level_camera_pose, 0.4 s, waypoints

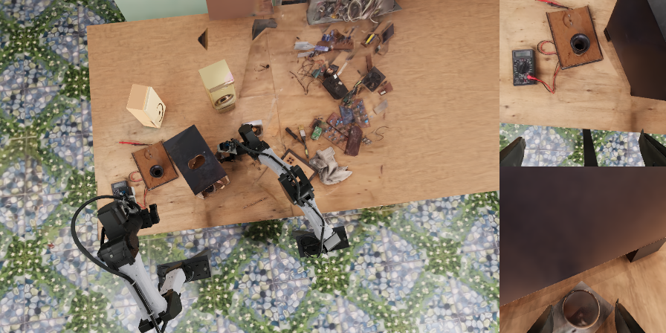R -130 1290 307, -89 43 -14, -15 1 99, 48. L -372 989 42, -9 88 47, 98 -1 20, 92. Camera 1307, 0 98 19, 100 0 0
R467822327411543486485501599048 L407747260491588547598499520092

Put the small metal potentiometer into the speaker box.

R466822326411544487487502599048
